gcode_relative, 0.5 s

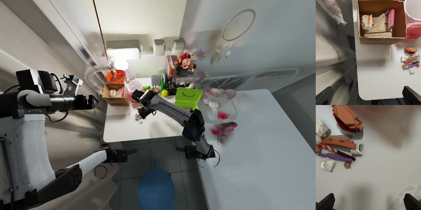R 284 44 98, 8 3 -100, 58 -81 2, 95. L 275 352 304, 47 -1 -89, -2 -100 0, 95. Camera 51 2 730, 41 -3 -91, -4 -100 2

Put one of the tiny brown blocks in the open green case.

T1 G91 G1 X1.4 Y22.9 Z-13.2 A-0.5 B1.4 C2.1 S94.6
